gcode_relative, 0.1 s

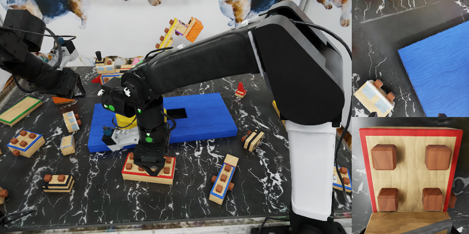R 188 -5 48, -1 -2 -100, 98 -17 -1, 63. L 367 218 139, 52 -25 -82, -33 -94 8, 51. Camera -158 -35 505, 74 -4 -67, -6 -100 0

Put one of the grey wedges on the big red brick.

T1 G91 G1 X2.8 Y4.4 Z7.1 A1.3 B-0.7 C0.0 S28.9
T2 G91 G1 X0.0 Y0.0 Z0.0 A0.0 B0.0 C0.0 S51.6
